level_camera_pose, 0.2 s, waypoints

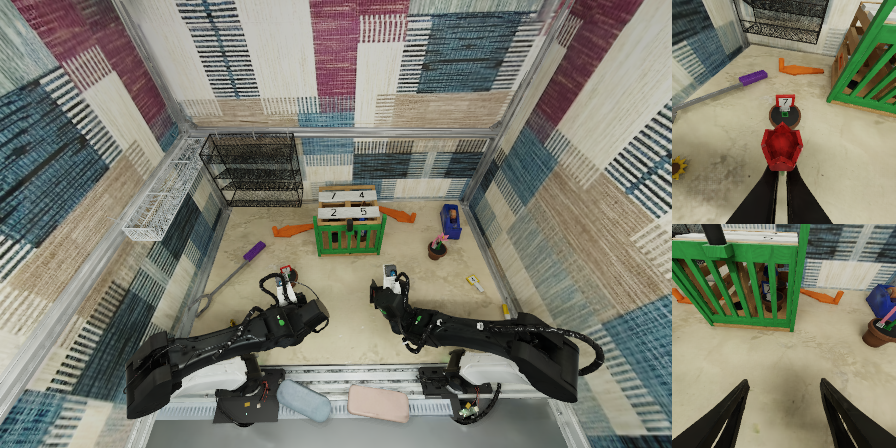R 144 784 394, -8 43 90, 100 -1 9, 73. L -168 765 346, -24 51 83, 96 -1 29, 6. Camera 897, -2 77 64, 100 2 0
R536696349492543590600499509073 L458691336476551583596499529006

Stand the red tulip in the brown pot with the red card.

R536696349492543590600498509074 L459688347474537589595496530000
